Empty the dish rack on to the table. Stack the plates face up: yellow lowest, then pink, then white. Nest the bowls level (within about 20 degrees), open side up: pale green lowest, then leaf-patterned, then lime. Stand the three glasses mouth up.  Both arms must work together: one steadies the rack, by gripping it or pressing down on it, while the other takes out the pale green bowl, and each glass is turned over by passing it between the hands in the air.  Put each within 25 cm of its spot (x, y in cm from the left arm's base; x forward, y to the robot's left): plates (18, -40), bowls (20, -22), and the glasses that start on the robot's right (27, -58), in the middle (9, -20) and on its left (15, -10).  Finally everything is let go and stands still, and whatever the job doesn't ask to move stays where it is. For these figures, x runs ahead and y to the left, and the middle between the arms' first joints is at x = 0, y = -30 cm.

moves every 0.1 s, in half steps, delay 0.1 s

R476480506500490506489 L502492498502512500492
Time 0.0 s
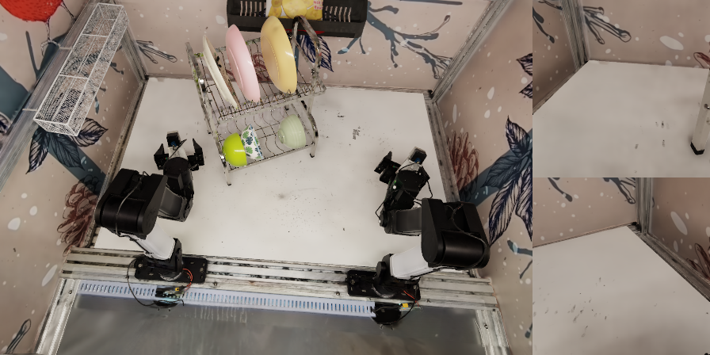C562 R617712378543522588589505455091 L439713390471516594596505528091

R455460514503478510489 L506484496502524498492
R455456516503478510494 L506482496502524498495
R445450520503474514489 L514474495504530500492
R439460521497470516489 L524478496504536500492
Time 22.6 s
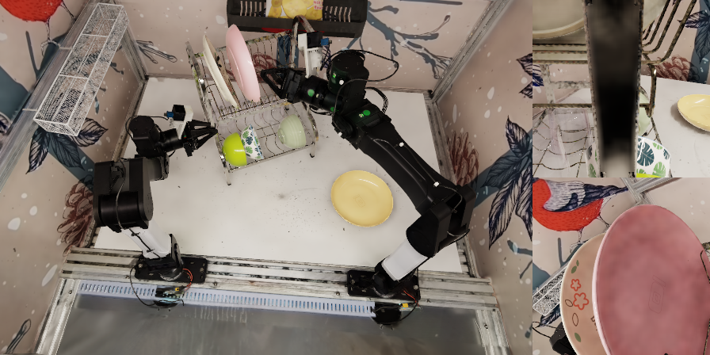C562 R506635388416508553547558566047 L473687384592500539539498408018

R499454488513492509500 L500504500
R499454488513492509500 L500504500
R499454488513492509500 L500504500
R499460490511492507500
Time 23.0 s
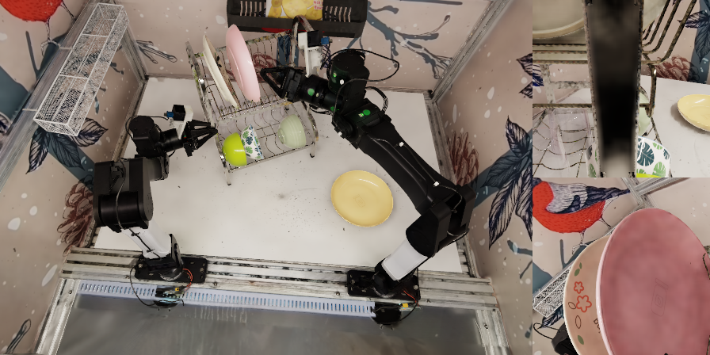C562 R506633387415506552545558568047 L473687384592500539539498408018

R500472494508494505500
R500488496 L500504500
L500504500
R500508500
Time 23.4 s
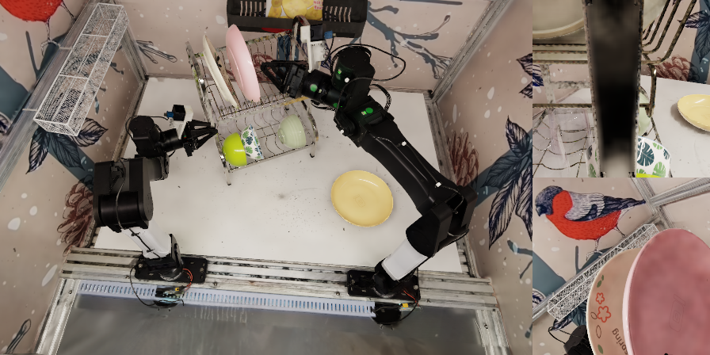C562 R506628386413501550542556572047 L473687384592500539539498408018

R500508502
R500508502 L500504500
R500508502 L500504500
R500508502
R500508502
R500508502
R500508502 L500504500
R500508502
R477508516498502498500
R454506530498504498500 L500504500
R441502541498506498500
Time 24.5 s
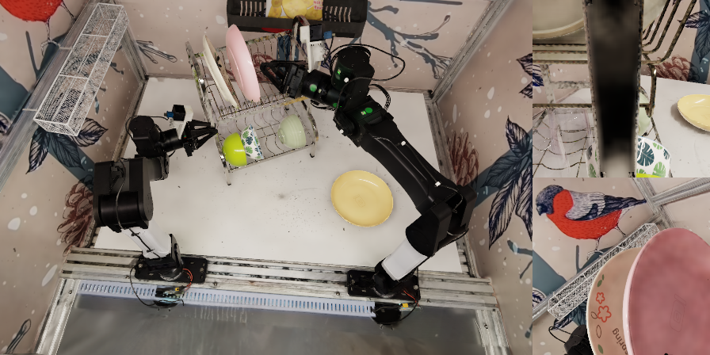C562 R504630388413502550542556571047 L473687384592500539539498408018

R437494535500506498500
R450488524500506498494
R463482519502506500494 L500504500
R469484516502504500491
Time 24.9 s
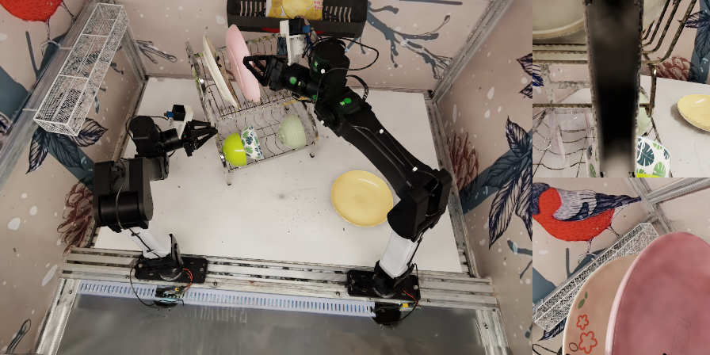C562 R495631394414503551544557570042 L473687384592500539539498408018

R467488517502504500494 L500504500
R475492510502502498461
R484494501500502498464 L500504500
R494492496500502498486
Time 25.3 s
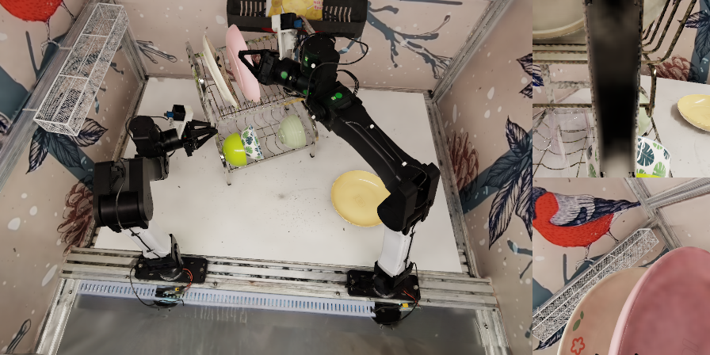C562 R490629396414502551543556571008 L473687384592500539539498408018

R498500502498502498493
R498498502500502498493
R498498500500502498493 L500504500
R508490503495502510493
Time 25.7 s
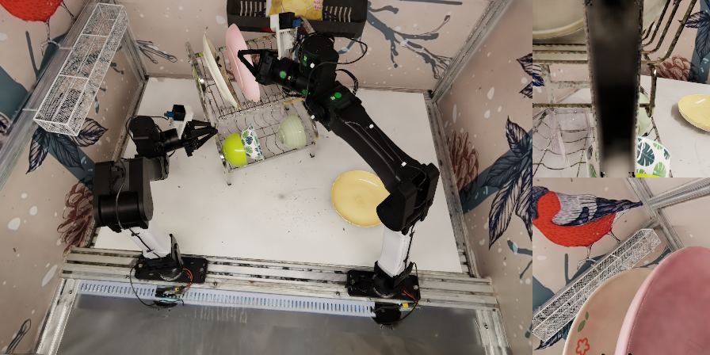C562 R490630396414503552544556570008 L473687384592500539539498408018

R518482503492502521493
R527474506489502533493
R531468506485502539493
R528460504485500539493
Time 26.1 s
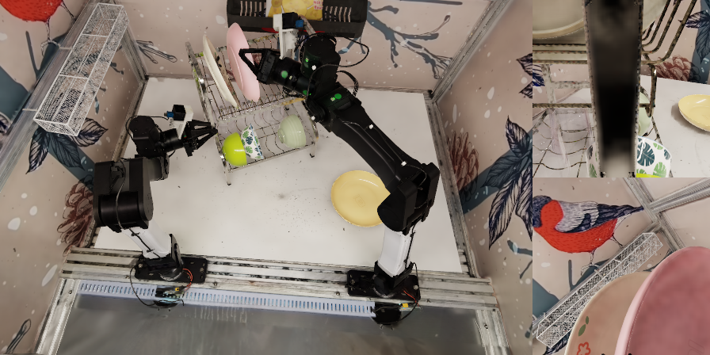C562 R492629397415498552540561569008 L473687384592500539539498408018

R526454500487500535493 L500504500
R518444495492500525493 L500504500
R513432489497498518493 L500504500
R511436487503498514493
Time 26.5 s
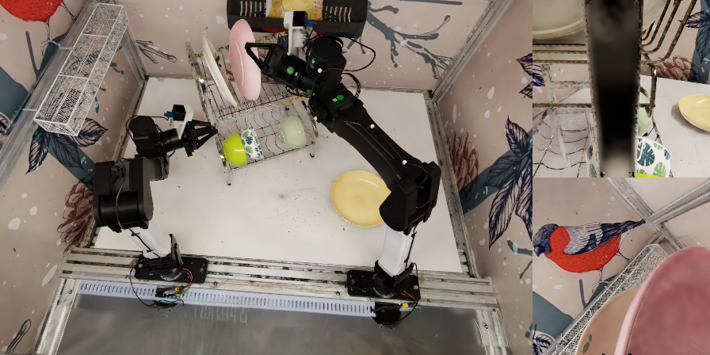C562 R495626400416493554533572561008 L473687384592500539539498408018

R509444487507498511493 L500504500
R507462489507498508493
R505470492506498506493 L500504500
R505468492508498505493 L500504500
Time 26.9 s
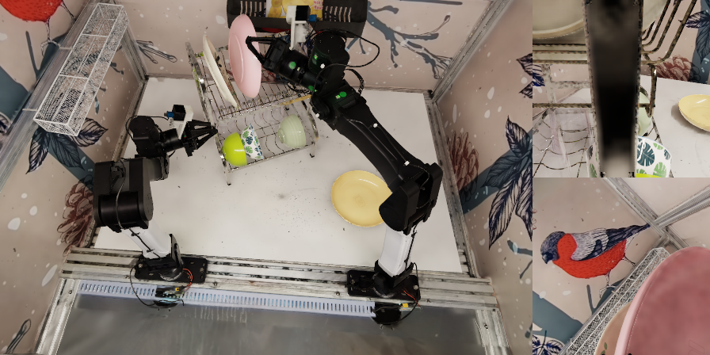C562 R495623399416492554532573561008 L473687384592500539539498408018

R505464490511498507493 L500504500
R505468490511498507493 L500504500
R503472492508498505493
R503476492508498505493
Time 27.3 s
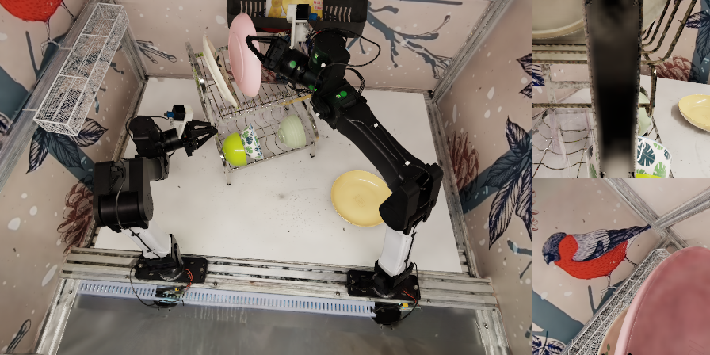C562 R496621399416490554531573561008 L473687384592500539539498408018

R503480492506498504493
R502486494
R502492494 L500504500
R502494496
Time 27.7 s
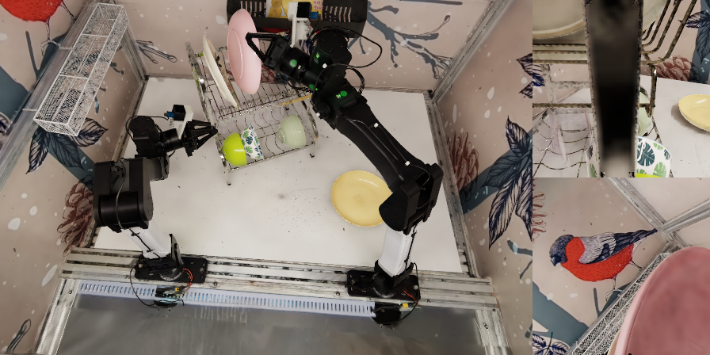C562 R496620398416488553529572563008 L473687384592500539539498408018

R502494498 L500504500
R502496498
R502496498
L500504500
L500504500
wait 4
R502476496502502496493
R501452492501502492493
R500430480505502486493 L500504500
